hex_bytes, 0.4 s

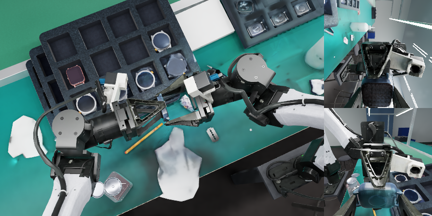R 8 622 173, -96 1 -29, -29 1 96, 60. L -6 617 169, 94 2 34, 0 -100 4, 42. Camera 851, 0 96 27, 100 0 0

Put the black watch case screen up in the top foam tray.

7F97FE8008037EE8062BC7F57F48018037FD7F99B7
